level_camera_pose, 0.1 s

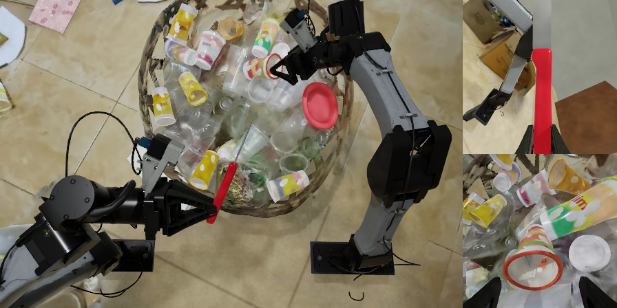R 128 740 430, -67 70 27, 62 31 72, 82. L -37 513 46, 100 1 -2, -1 -87 -50, 18. Camera 1085, -1 97 25, 100 1 0
R532685358433570527562531572082 L491628261600501498499413450018

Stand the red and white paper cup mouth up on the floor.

R531686356434571527565535568080 L491628261600501498499413450000
